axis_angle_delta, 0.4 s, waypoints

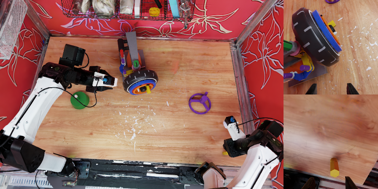R 128 -404 104, 12 3 -99, 29 -96 0, 40. L 342 112 221, 19 -68 -71, -93 11 -35, 37. Camera 24 -38 890, 38 2 -93, 5 -100 -1

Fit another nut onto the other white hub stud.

right position: -1.8 -1.1 -1.2; rotation: -0.12 0.88 0.46 6.4; gripper: 4.0
left position: 0.0 0.0 0.0; rotation: 0.05 0.68 -0.73 0.1; gripper: 3.7
